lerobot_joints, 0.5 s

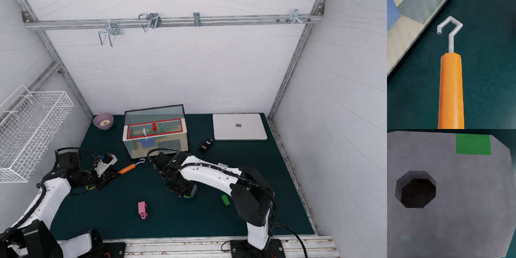R joints 56 106 83 -64 0 78, 201 -12 91, 5 5 -100, -40 -91 -7, 10. L joints 17 68 42 -40 47 60, 269 263 139, 49 -62 -61, -80 -60 -5, 19. Camera -129 -75 856, 67 0 -74, -2 -100 -2
{"right_j1.pos": 55.6, "right_j2.pos": 105.6, "right_j3.pos": 83.3, "right_j4.pos": -64.2, "right_j5.pos": 0.0, "right_j6.pos": 78.3, "right_grip.pos": 10, "left_j1.pos": 17.3, "left_j2.pos": 67.9, "left_j3.pos": 42.4, "left_j4.pos": -40.0, "left_j5.pos": 47.3, "left_j6.pos": 59.7, "left_grip.pos": 20}

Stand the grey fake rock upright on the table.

{"right_j1.pos": 49.7, "right_j2.pos": 106.1, "right_j3.pos": 88.3, "right_j4.pos": -70.2, "right_j5.pos": -14.4, "right_j6.pos": 76.2, "right_grip.pos": 0, "left_j1.pos": 29.6, "left_j2.pos": 56.6, "left_j3.pos": 26.1, "left_j4.pos": -29.2, "left_j5.pos": 47.0, "left_j6.pos": 51.8, "left_grip.pos": 0}
